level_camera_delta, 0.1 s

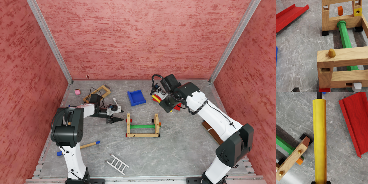R 157 670 458, -13 92 37, 71 -18 68, 11. L -93 797 465, 92 38 9, 3 16 -99, 49. Camera 885, 1 77 64, 100 -1 0

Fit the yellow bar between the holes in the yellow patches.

R477490469507480501489 L500503499499500501501
